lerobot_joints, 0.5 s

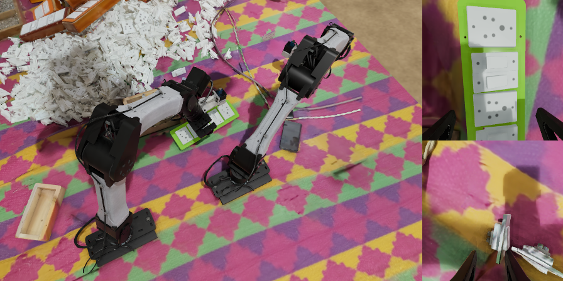R joints -66 136 112 -69 -25 -93, 250 -576 33, 37 22 -90, 46 -89 -4, 34. L joints -57 113 79 -39 7 26, 217 -173 52, 6 -31 -95, -99 -11 -2, 95. Camera -197 4 864, 38 -19 -91, -45 -90 1
{"right_j1.pos": -65.6, "right_j2.pos": 136.2, "right_j3.pos": 111.5, "right_j4.pos": -68.7, "right_j5.pos": -24.9, "right_j6.pos": -93.3, "right_grip.pos": 36, "left_j1.pos": -56.8, "left_j2.pos": 112.6, "left_j3.pos": 79.0, "left_j4.pos": -39.0, "left_j5.pos": 7.2, "left_j6.pos": 25.6, "left_grip.pos": 100}

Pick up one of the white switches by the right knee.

{"right_j1.pos": -64.9, "right_j2.pos": 134.3, "right_j3.pos": 108.8, "right_j4.pos": -65.6, "right_j5.pos": -24.9, "right_j6.pos": -91.7, "right_grip.pos": 36, "left_j1.pos": -57.3, "left_j2.pos": 115.4, "left_j3.pos": 77.7, "left_j4.pos": -34.8, "left_j5.pos": 6.3, "left_j6.pos": 24.1, "left_grip.pos": 100}
